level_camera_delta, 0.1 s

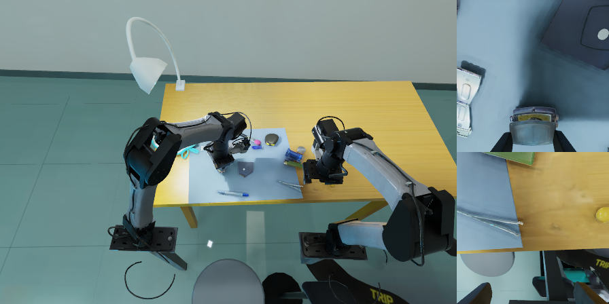R 298 769 338, -1 100 -1, 100 1 -3, 69. L -25 840 437, -1 100 0, 44 0 -90, 37. Camera 873, 1 86 50, 100 -1 0

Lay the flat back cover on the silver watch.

R500500500500500500501 L497510496499500500496
